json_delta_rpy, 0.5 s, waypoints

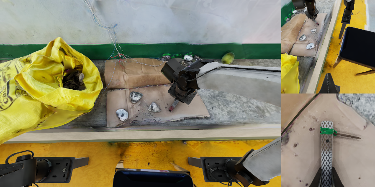R 302 -202 19, 17 -21 -96, -62 -78 7, 16. L 39 225 289, 21 -75 -63, -96 -27 0, 0. Camera 68 -5 547, 43 -1 -90, 0 -100 1

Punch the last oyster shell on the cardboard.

{"right": {"position": {"x": -3.5, "y": -3.5, "z": 0.1}, "rotation": {"roll": -3.3, "pitch": 1.3, "yaw": 0.5}, "grip": 0.00}, "left": {"position": {"x": -3.0, "y": 8.7, "z": 3.0}, "rotation": {"roll": 0.2, "pitch": 0.2, "yaw": 0.1}}}
